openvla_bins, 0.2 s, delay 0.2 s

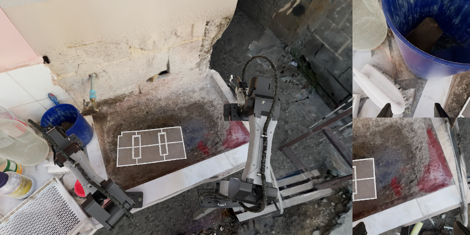R 246 -13 776, -4 8 100, 100 -1 4, 93. L -483 121 846, -52 -1 85, 66 -64 39, 47. Camera 965, 1 -52 -85

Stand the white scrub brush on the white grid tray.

128 128 128 128 128 128 255 122 135 129 124 120 100 128
